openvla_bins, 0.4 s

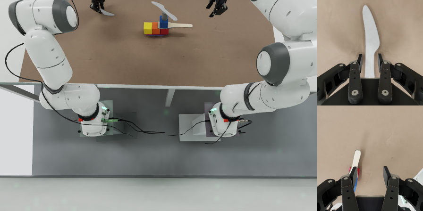R 270 -496 935, -31 28 91, 23 95 -21, 52. L -382 -637 1181, -1 22 98, -44 88 -20, 35. Camera 1028, 1 -22 -97

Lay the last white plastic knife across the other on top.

128 128 128 128 128 128 151 128 128 119 128 127 128 0
